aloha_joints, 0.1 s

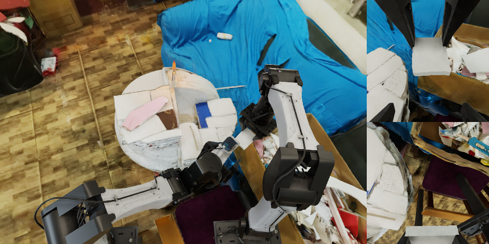R joints -9 102 90 -86 -6 42, 291 -257 338, -12 13 -98, -78 -63 1, 44. L joints -65 96 49 19 -12 -6, 231 -181 324, 55 -69 -46, -78 -62 -1, 75. Camera -10 -32 1044, 45 -1 -89, -5 -100 -1
[-1.132, 1.675, 0.857, 0.328, -0.205, -0.108, 0.79, -0.155, 1.779, 1.567, -1.505, -0.110, 0.727, 0.46]

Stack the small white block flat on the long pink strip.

[-1.135, 1.679, 0.870, 0.331, -0.217, -0.110, 0.79, -0.154, 1.779, 1.568, -1.505, -0.111, 0.727, 0.00]
